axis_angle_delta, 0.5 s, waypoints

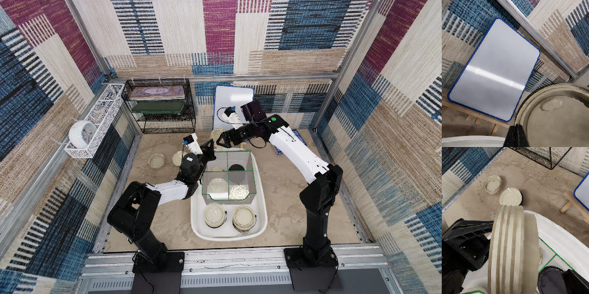R 409 19 294, 33 68 -66, 69 -65 -32, 92. L 430 83 255, 91 -41 7, -35 -69 63, 1. Camera -138 43 891, 64 0 -77, -3 -100 -2

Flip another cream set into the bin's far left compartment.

right position: 0.3 -0.1 0.7; rotation: 0.54 -0.80 -0.24 1.6; gripper: 9.2
left position: 0.0 0.0 -0.1; rotation: -0.02 -0.78 -0.62 0.4; gripper: 0.0
